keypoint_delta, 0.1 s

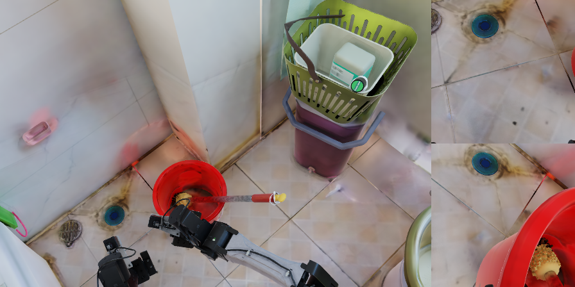R -234 1077 332, -60 68 42, 27 -32 91, 19. L -356 1065 218, -26 76 60, 91 -1 41, 92. Camera 1306, -9 87 48, 99 10 0

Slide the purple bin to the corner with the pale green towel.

R457508547482479500468490467 L501501493510513489500510489
